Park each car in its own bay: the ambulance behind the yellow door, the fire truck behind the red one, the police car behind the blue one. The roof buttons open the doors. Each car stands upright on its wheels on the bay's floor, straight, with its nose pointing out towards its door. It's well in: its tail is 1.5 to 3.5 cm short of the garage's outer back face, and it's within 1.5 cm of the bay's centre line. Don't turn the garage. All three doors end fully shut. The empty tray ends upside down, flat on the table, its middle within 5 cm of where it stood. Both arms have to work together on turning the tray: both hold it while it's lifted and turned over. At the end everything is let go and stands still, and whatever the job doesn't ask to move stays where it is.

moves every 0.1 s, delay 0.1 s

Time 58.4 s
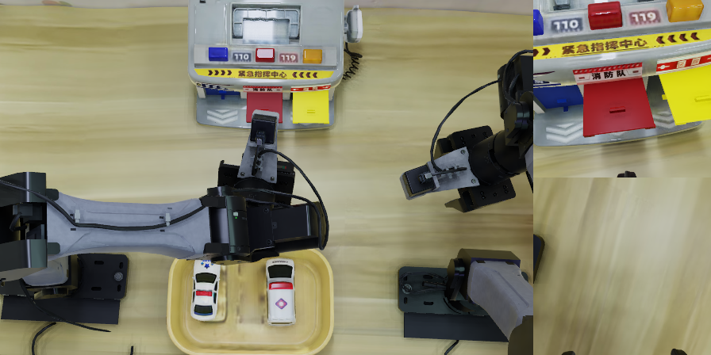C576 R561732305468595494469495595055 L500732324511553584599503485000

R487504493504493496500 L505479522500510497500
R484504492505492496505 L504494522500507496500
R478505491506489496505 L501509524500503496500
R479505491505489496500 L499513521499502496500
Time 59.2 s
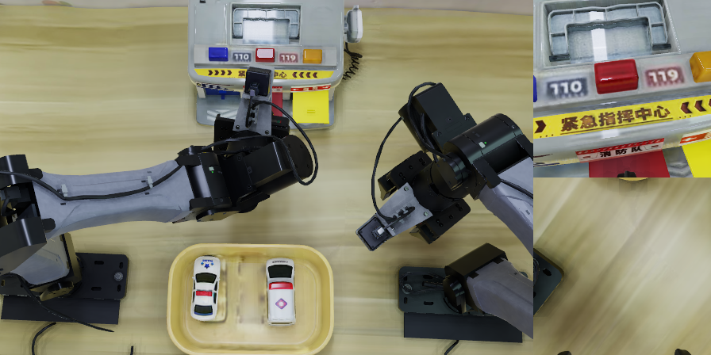C576 R545734294477597488436494577059 L500734339515552584598500483000

R464506487508481497500 L503539512498504499500
R463505489508481498500 L503533518499503498500
R460502490509481499500 L502525521499503498500
R456499491509480501500 L502519520499503499500
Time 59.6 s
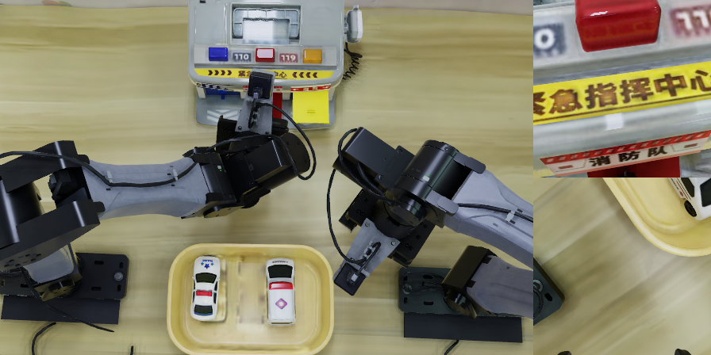C576 R536737285487598485417497555059 L499747344513553584599502483000

R454498490509479501505 L502511514499504499500
R454498489508479501505 L502507509499504499500
R454499488508478502500 L503504504499504498500
R456499489508479502500 L503503501499503498500
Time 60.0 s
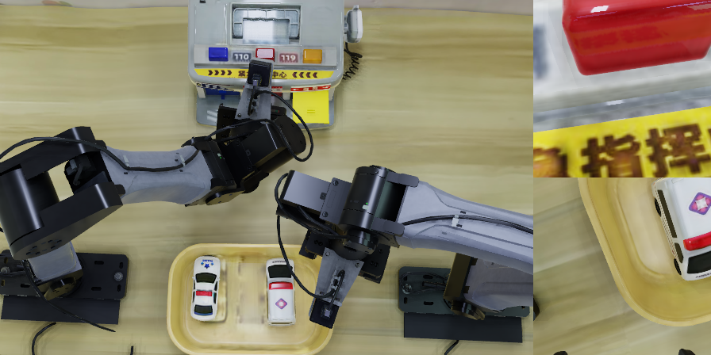C576 R524737279495599486405500532063 L499750349513553584598503483000

R465499493507484503500 L502503499499502498500
R469498495506486503500 L501503499
R473498496505487503500 L501503499
R473498495505487503500 L501503499
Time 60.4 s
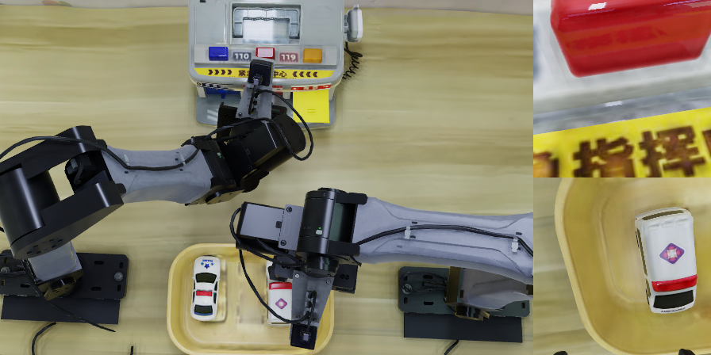C576 R515738274499599489401501515063 L499750349514553583598503482000

R477499496505488503500 L500503499
R480499497504490503500 L499503499
R483499499504492503500 L499503499
R483499499504493503500 L499502499
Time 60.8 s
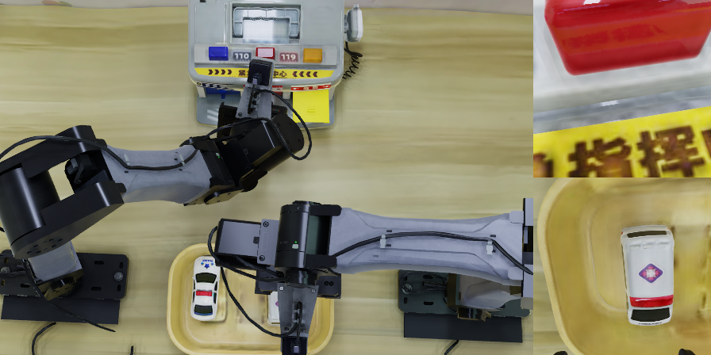C576 R511738272501600490400501505063 L499750349516553583598500481000

R484499499504494502500
R483498499503494502500
R483498499503494502500
R488499500503495502500
